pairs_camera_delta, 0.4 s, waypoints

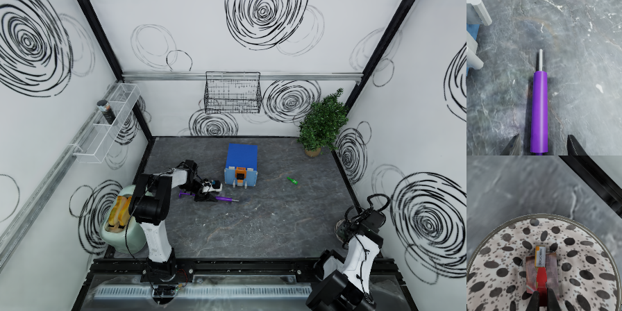R 486 334 808, 30 34 89, 70 55 -45, 8. L -85 201 937, 69 50 53, -8 78 -63, 38. Camera 888, 1 -64 -77

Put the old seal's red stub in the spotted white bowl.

R: position x=+1 y=+1 z=-1 rotation rx=-0.2 ry=+0.1 rz=+0.7 grip=-6 | L: position x=-40 y=-54 z=-34 rotation rx=+2.5 ry=-12.5 rz=-24.2 grip=+1
